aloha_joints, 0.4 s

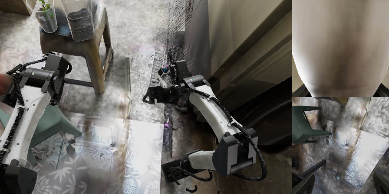R joints 1 84 62 -54 -26 13, 297 -221 452, 21 44 -87, -10 -88 -46, 93. L joints -26 113 109 -82 -70 95, 413 274 599, 44 83 -34, -88 47 1, 82. Camera 44 26 1244, 32 -25 -91, -30 -94 16
[-0.457, 1.976, 1.910, -1.428, -1.218, 1.664, 0.87, 0.015, 1.472, 1.088, -0.942, -0.452, 0.223, 0.98]

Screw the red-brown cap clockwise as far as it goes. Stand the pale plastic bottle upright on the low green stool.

[-0.355, 2.087, 1.876, -1.270, -1.227, 1.686, 0.44, 0.015, 1.472, 1.088, -0.942, -0.452, 0.223, 1.00]
